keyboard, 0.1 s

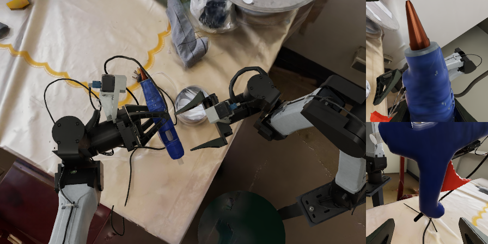R 9 903 254, -91 0 -41, -40 -18 90, 87. L -44 784 254, 92 1 39, 23 -83 -51, 50. Camera 1055, 0 96 29, 100 0 0

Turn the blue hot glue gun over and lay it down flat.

R> a7 r1 s3 x1 L> x42
